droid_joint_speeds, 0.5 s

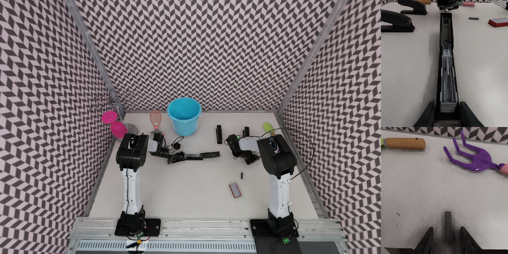R joints 19 123 71 -43 52 98, 367 -320 16, 19 -77 -61, -97 -24 0, 35. L joints -5 127 66 -14 67 75, 365 112 13, 0 -92 -38, -100 0 2, 31. Camera -120 53 885, 64 2 -77, 1 -100 -2

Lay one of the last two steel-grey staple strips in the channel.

[0.00, 0.00, -0.01, 0.00, 0.00, 0.00, 0.64, 0.00, 0.00, 0.00, 0.00, 0.00, 0.00, 0.80]
